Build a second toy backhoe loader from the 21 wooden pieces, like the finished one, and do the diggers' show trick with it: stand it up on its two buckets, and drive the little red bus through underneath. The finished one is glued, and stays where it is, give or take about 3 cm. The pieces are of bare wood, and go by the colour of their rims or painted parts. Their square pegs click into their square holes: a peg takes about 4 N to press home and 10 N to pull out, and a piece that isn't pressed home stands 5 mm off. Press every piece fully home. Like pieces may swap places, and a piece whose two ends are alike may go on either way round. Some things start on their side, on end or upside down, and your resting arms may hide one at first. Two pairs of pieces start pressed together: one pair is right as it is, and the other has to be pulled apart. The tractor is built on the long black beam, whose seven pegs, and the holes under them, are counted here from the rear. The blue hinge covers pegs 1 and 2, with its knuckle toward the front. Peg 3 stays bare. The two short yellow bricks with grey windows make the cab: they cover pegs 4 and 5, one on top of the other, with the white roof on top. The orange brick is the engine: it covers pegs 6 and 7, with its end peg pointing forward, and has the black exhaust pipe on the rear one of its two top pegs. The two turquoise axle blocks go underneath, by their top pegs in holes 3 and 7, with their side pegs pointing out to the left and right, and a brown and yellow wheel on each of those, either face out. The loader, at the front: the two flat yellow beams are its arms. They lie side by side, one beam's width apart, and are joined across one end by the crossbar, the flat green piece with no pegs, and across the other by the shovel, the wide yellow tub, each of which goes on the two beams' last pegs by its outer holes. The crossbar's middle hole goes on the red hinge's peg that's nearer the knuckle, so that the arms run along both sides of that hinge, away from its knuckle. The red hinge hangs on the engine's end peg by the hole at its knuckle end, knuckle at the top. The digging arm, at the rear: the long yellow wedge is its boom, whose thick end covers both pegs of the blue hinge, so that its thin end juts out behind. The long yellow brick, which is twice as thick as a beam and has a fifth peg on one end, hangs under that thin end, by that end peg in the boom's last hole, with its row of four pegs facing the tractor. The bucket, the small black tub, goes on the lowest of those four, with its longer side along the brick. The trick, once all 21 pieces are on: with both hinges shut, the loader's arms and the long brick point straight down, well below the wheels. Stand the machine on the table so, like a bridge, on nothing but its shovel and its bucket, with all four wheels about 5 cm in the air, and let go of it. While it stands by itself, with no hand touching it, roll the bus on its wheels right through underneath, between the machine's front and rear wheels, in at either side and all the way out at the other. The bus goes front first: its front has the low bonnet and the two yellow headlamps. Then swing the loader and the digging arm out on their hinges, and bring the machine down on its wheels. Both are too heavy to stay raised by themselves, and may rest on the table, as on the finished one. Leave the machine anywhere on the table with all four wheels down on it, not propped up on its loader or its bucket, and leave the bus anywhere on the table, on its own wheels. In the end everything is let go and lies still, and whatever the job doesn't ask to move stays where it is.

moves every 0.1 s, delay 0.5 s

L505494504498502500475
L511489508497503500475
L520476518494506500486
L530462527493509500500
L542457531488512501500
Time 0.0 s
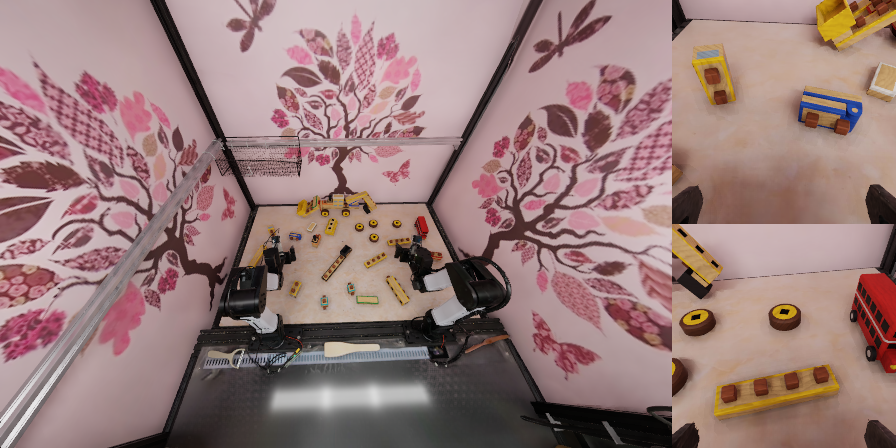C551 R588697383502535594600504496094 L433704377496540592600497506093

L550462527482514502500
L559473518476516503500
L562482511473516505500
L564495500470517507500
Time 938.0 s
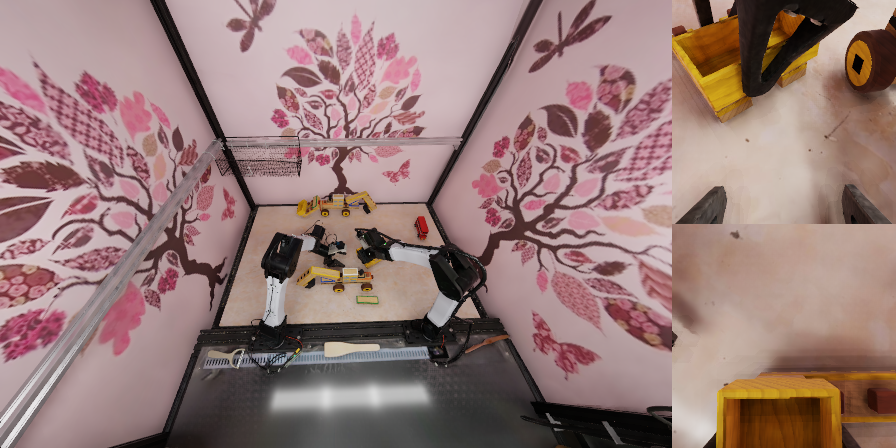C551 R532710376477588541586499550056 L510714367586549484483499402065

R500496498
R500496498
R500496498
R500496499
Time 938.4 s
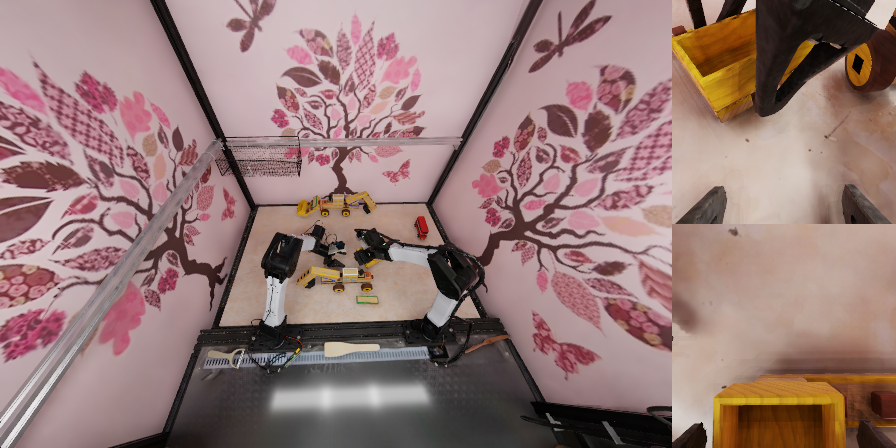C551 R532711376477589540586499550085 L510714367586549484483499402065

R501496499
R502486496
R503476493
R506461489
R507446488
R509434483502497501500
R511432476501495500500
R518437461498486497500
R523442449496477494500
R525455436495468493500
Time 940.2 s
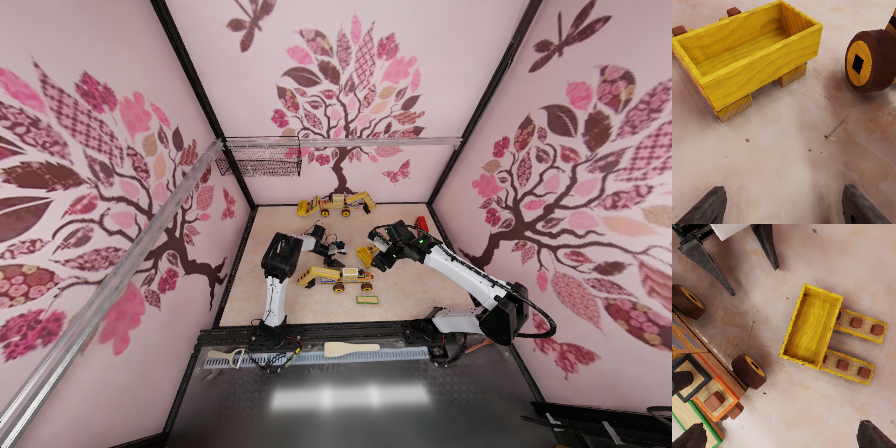C551 R543678346466590527557497582085 L510714367586549484483499402065

R497533474502479506500
R493523490502486505500
R492517497502491505500
R493508499502494504500
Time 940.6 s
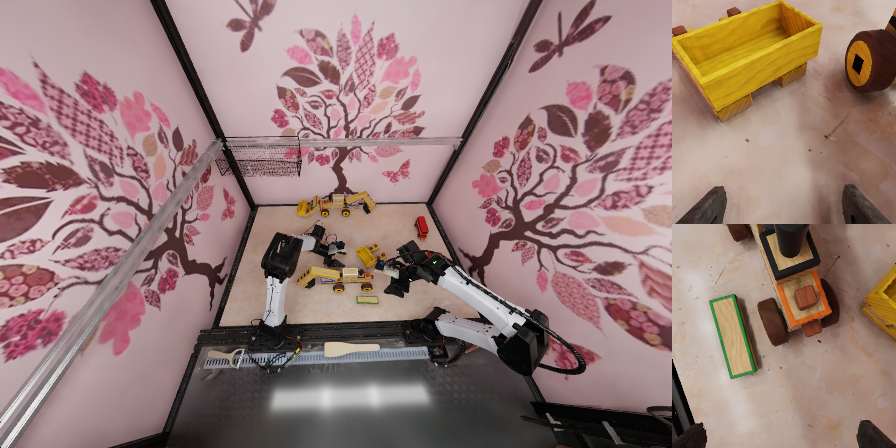C551 R550694322460591508523501597085 L510714367586549484483499402065

R495503498501496503500
R496499496500497503500
R498499495499497502500
R499500493498497501500
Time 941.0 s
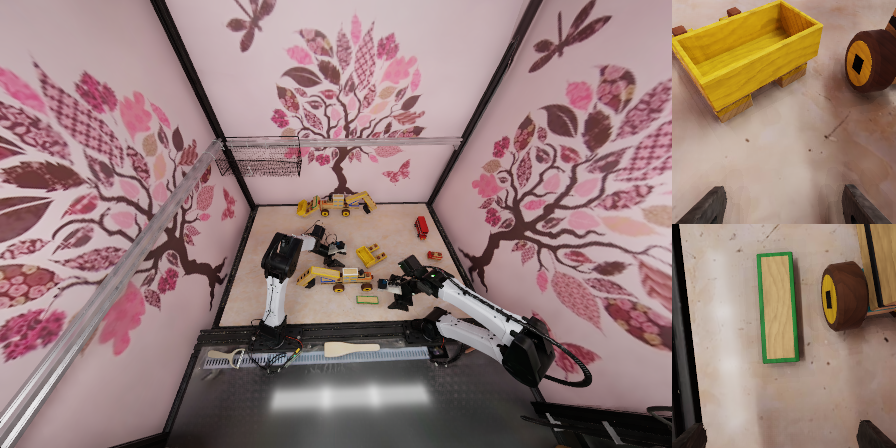C551 R551704316457590503508501600085 L510714367586549484483499402065

R500500492498497501500
R500500492498497501500
R500500492498497501500
R500500492498497501500
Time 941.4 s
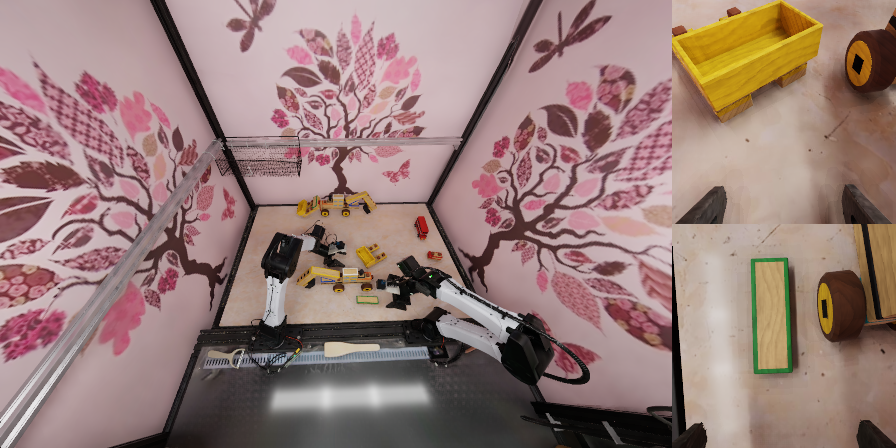C551 R549704318455589505507498600085 L510714367586549484483499402065

R500500492498497501500
R500500492498498501500
R500500493498498501500
R501501494
R501501494
R501501494
R501501495
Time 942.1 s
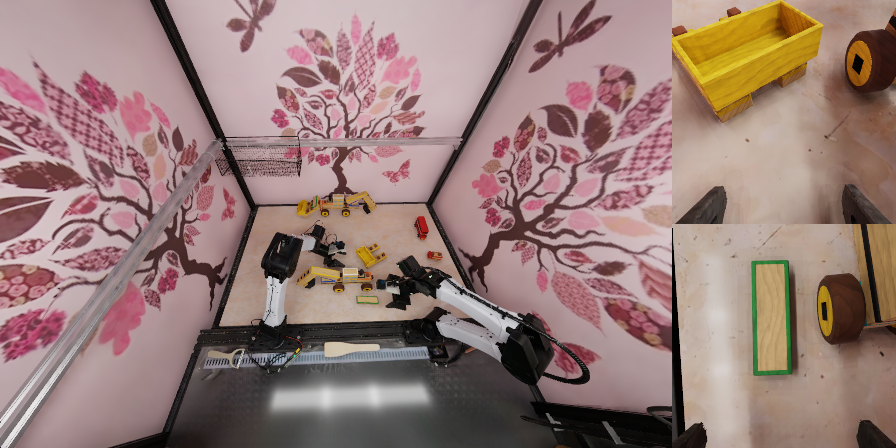C551 R549704317454589504506498600085 L510714367586549484483499402065

R501501495
R498503495498499500460
R494505495498499500460
R491506496498499500477
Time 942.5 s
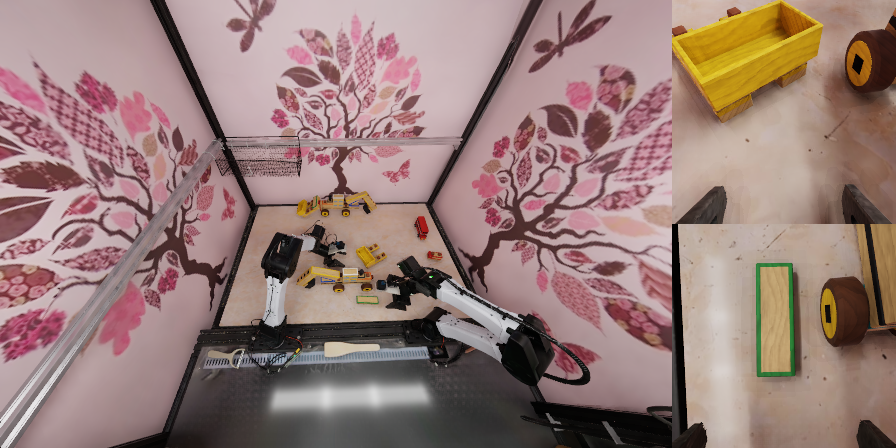C551 R549704317454589504505498600085 L510714367586549484483499402065

R491505498
R493504500
R494504501
R497503501
R499503501
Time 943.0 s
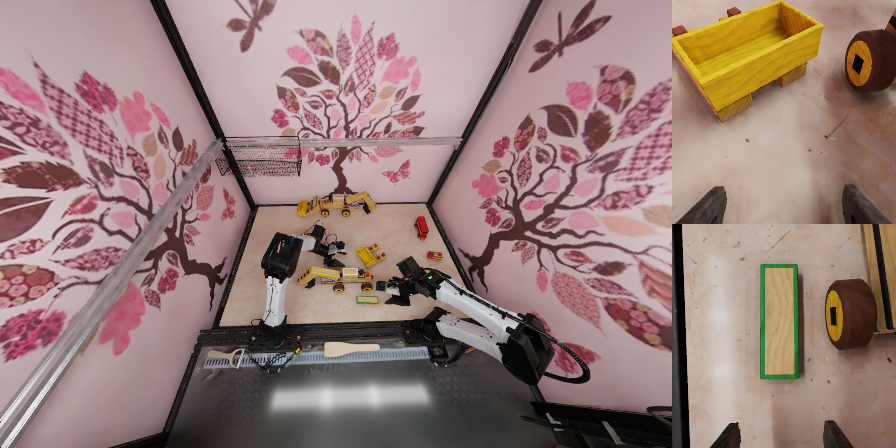C551 R548705316454589502503499600045 L510714367586549484483499402065

R501502501
R501502500
R502502500
R502503500
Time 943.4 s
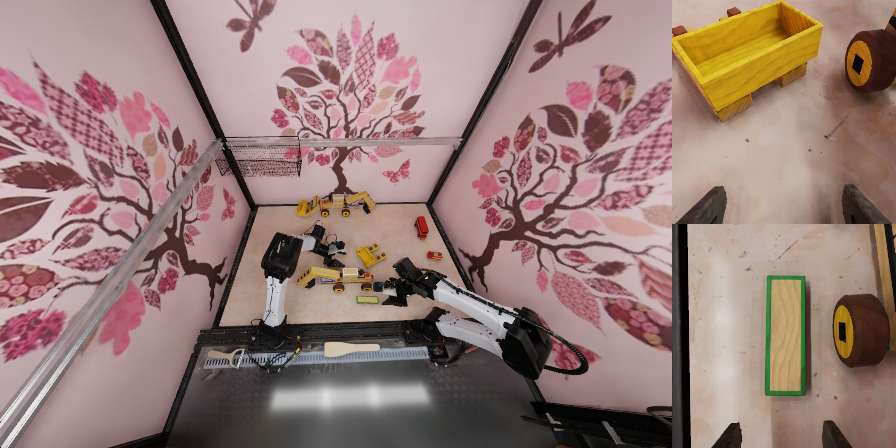C551 R545706316453588501502500600045 L510714367586549484483499402065

R502503500
R502503500
R502503500
R502502500
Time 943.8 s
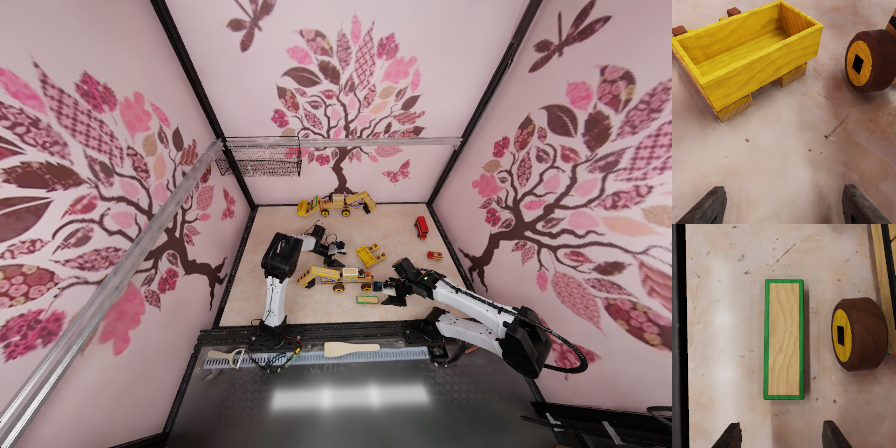C551 R545706316452588502503500600045 L510714367586549484483499402065

R502502500
R502502500
R502502500
R502502500
R502502500
R502501500
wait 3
R497507499
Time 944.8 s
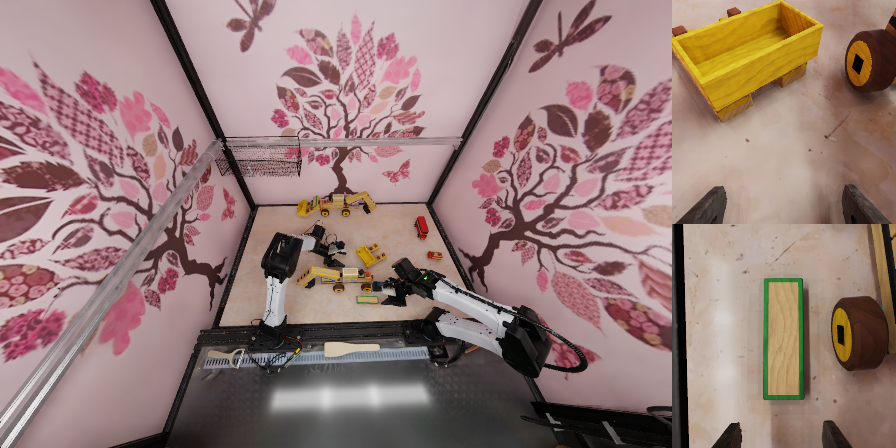C551 R545706316453588502504500600045 L510714367586549484483499402065

R494512499
R490518500
R487519504
R486516507502501502500
R486512508503502503500
R487506509503502503500
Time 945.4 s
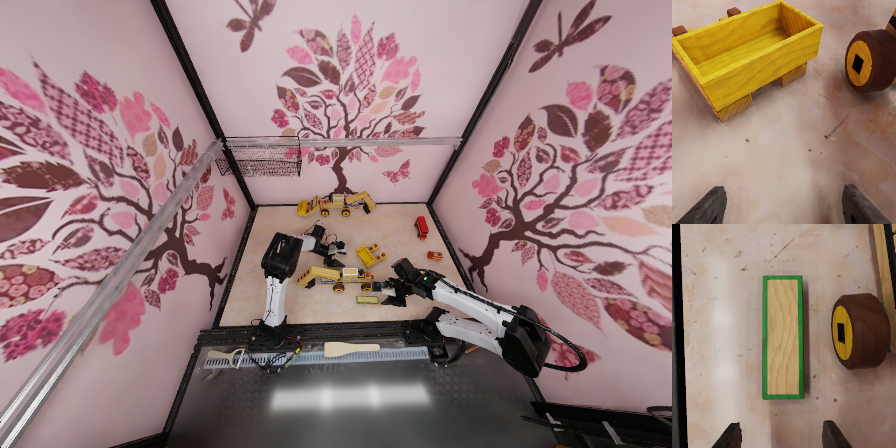C551 R545708315455589501503501600045 L510714367586549484483499402065

R491508505
R497508502
R500507499
R499501502
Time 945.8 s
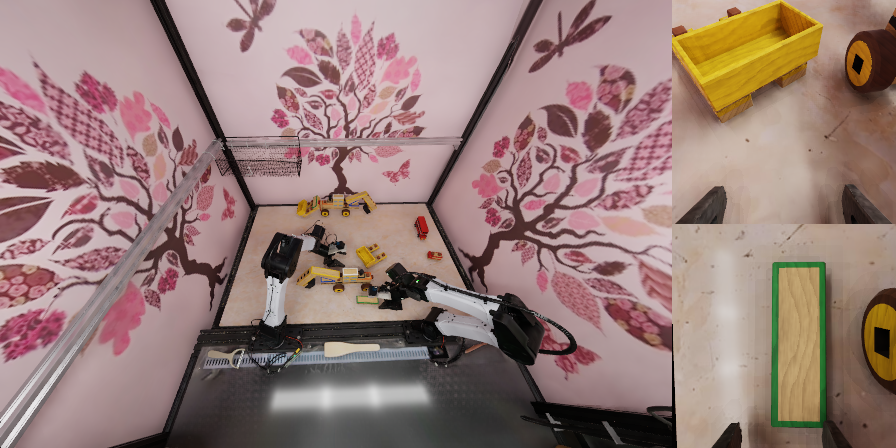C551 R543714314456590499503502600044 L510714367586549484483499402065

R497498503
R498499502
R498499502
R498499502
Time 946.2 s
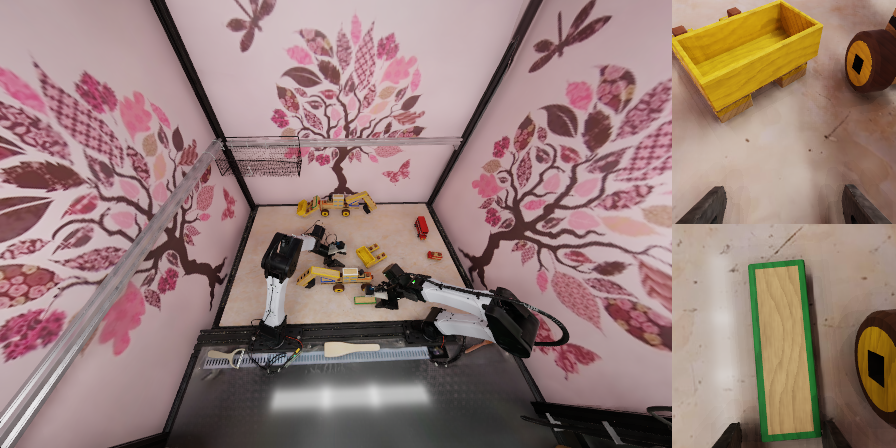C551 R541717315455589500504502600044 L510714367586549484483499402065

R498499502
R498499502
R499499502
hold
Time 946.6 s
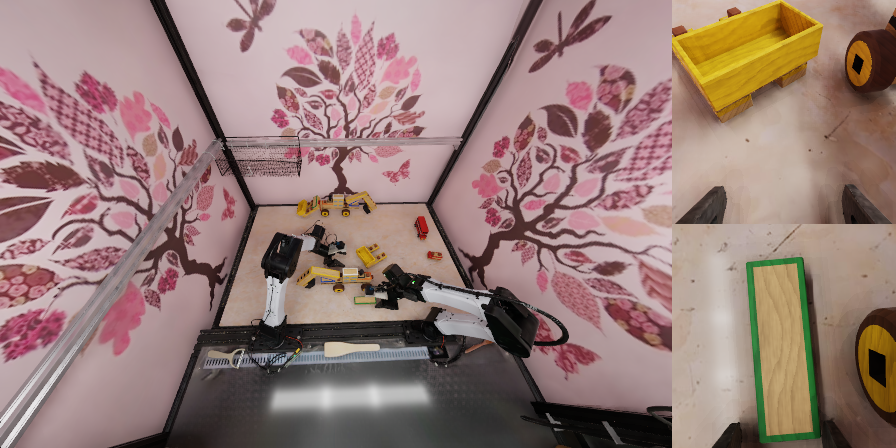C551 R540717316455589501505501600044 L510714367586549484483499402065

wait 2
R497499501501497501500
R494499501501495501500
R493499501501494500500
R491497501501494501500
R491495501501494502500
R492495501501494502500
R493495501500495501500
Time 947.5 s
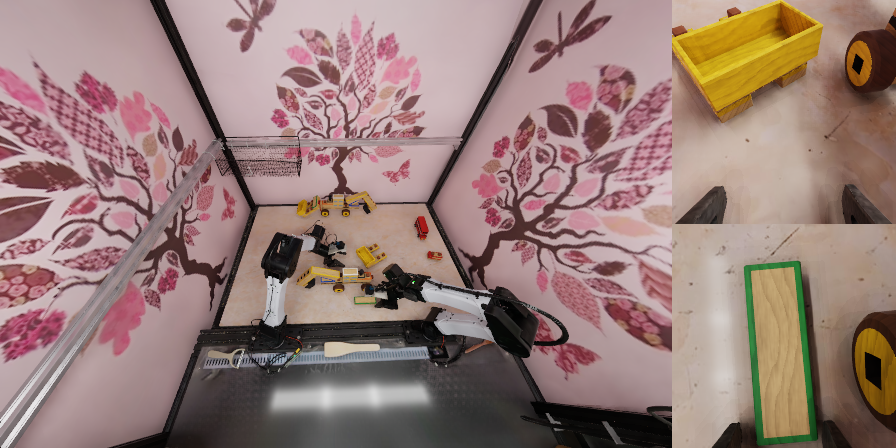C551 R540717316455589501504501600044 L510714367586549484483499402065

R493495501500496501500
R494495500500497501500
R495495500500497502500
R496495500
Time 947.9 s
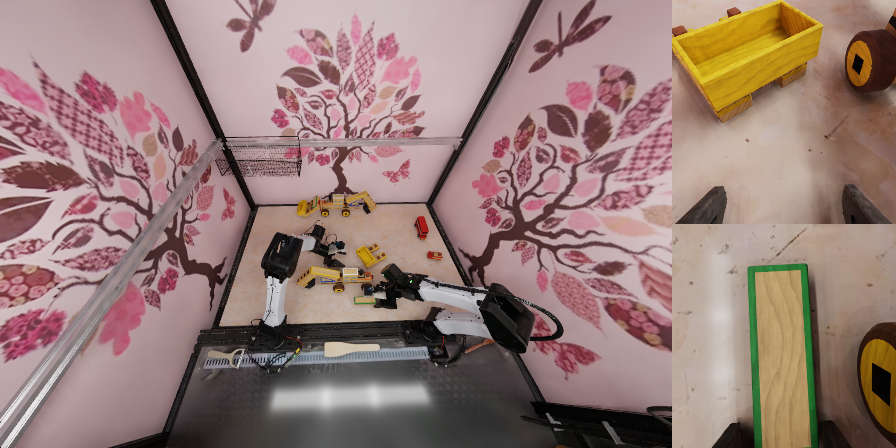C551 R539718316455589500500500600044 L510714367586549484483499402065

R496495500
R496495500
R496495500
R496495500
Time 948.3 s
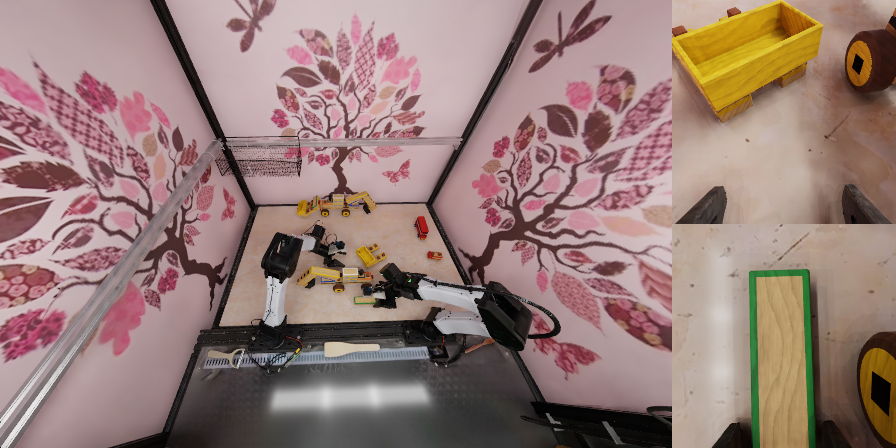C551 R538718316455589499498500600044 L510714367586549484483499402065

R496495500
R496495500
R496495501
R497496501
R499498500
hold
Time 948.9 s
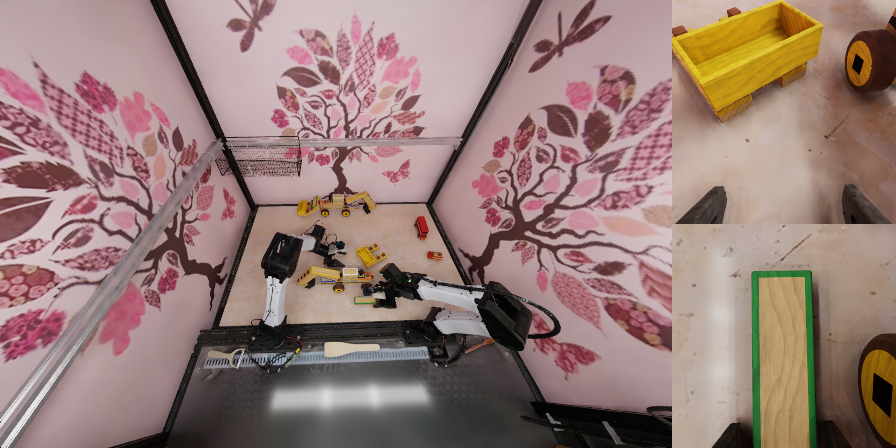C551 R538717316455589499497500600044 L510714367586549484483499402065

hold
R500500500500501500460
R500500500500501500460
R500500500500501500470
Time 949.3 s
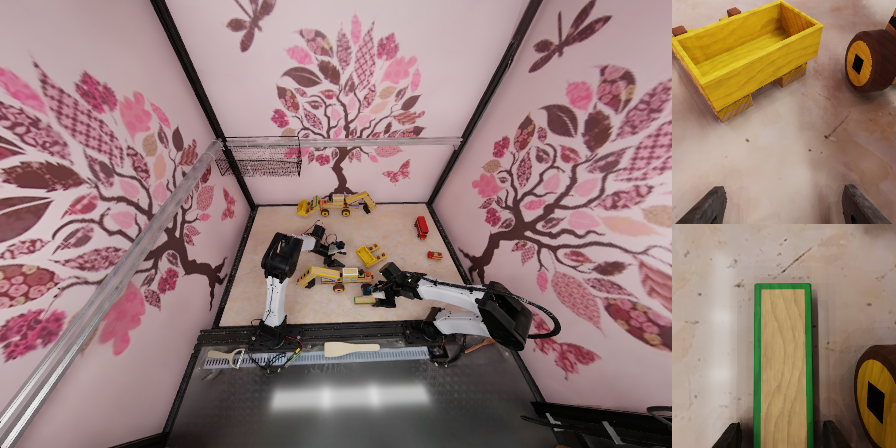C551 R537716316454589499496500600044 L510714367586549484483499402065

R500500500500501500470
R500500500500501500470
hold
hold
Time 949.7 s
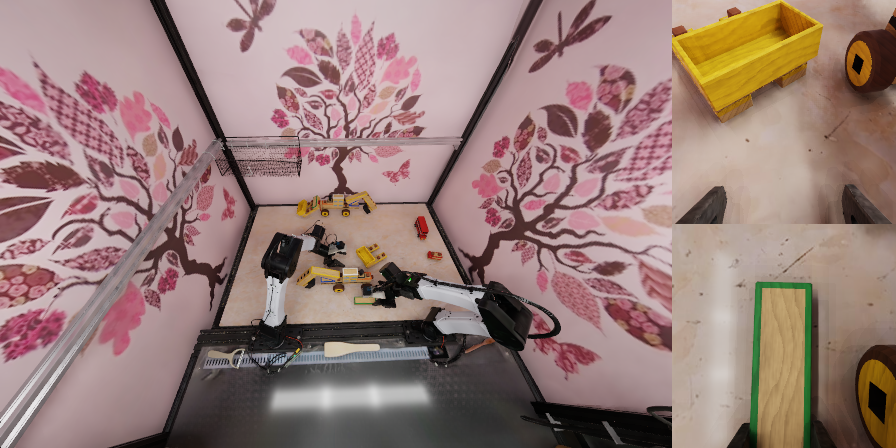C551 R537716316454589498496500600031 L510714367586549484483499402065

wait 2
R500489500 L504494503503501501500
R501479501 L507489505506502502500
R501464501 L513477512512504504500
R501455501 L516468517518506507500
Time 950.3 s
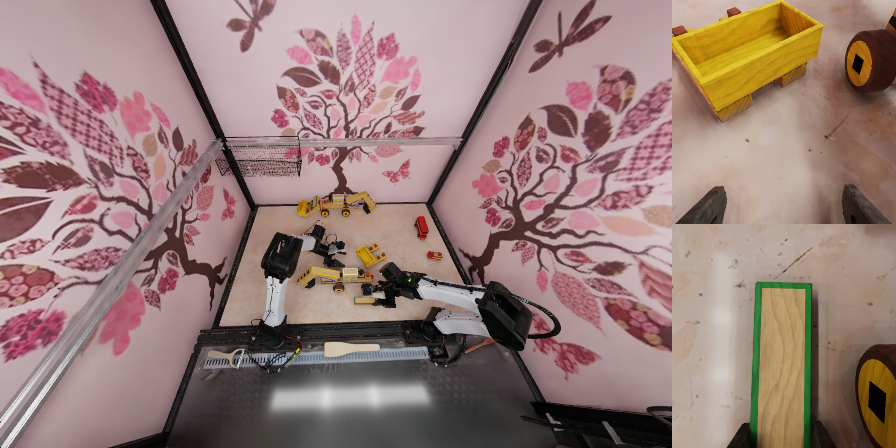C551 R537716316454589498497500600031 L510714367586549484483499402065

R509450497499503498490 L521457524526509510500
R518449493497507496490 L522451527531510513500
R531444491496514495490 L523452528535511516500
R540440491495520494490 L522456526536512518500
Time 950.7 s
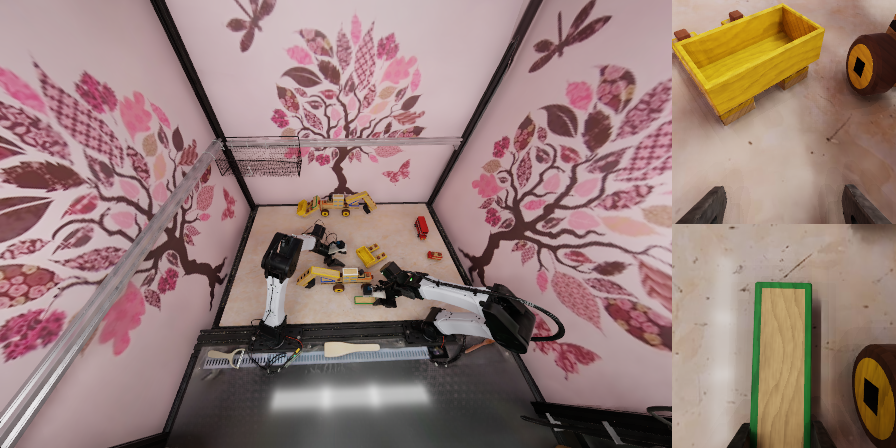C551 R537713316453588499497499600031 L511713368586549484482500402065

R546444503495528493490 L521464524538512520500
R548451514494533493490 L520473524540513522500
R546471532493537493490 L517499520537511522500
R542485545493538494490 L515521518533510522500
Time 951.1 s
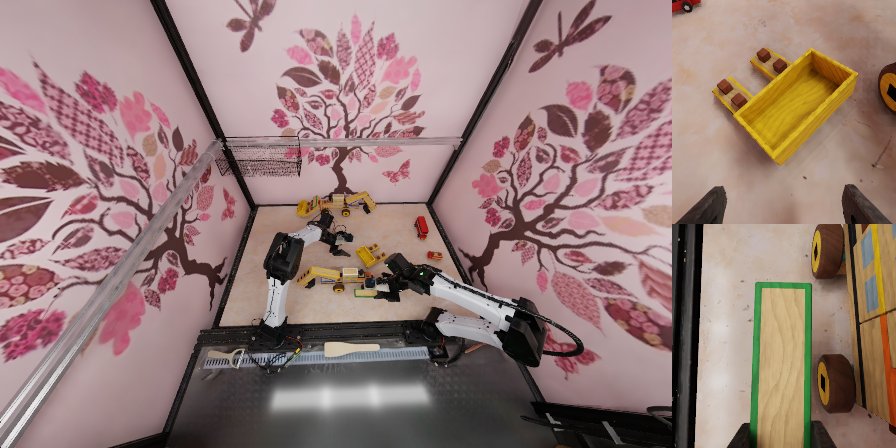C551 R537692317450586504500496600031 L520697378580559491471526408065

R533504557494537495490 L507540513522506518500
R525514566497534497490 L503545514515502512500
R517525573500531499490 L500538513510500507500
R512530580504529500490 L500532512507499504500
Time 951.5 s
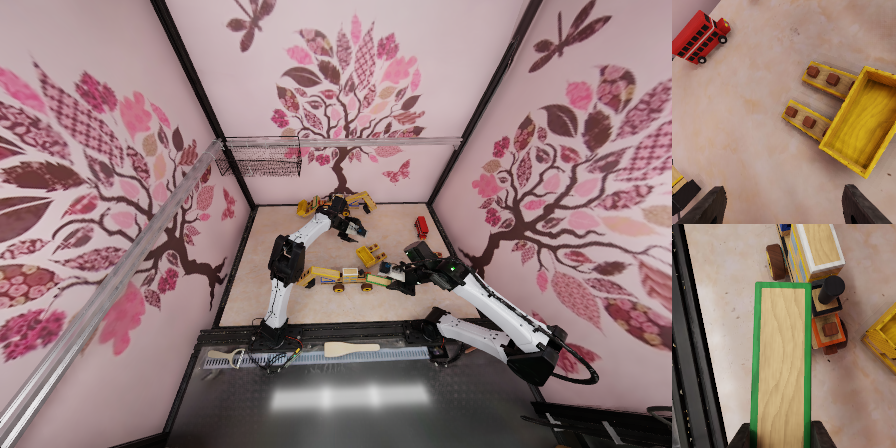C551 R547673322452586516526496597031 L529681384572569506456552427065

R507537581506526501490 L502519511506499502500
R504545581506524501490 L503513509505499502500
R503542571507520501490 L502510507504499502500
R503536561508517501490 L502510506504499502500
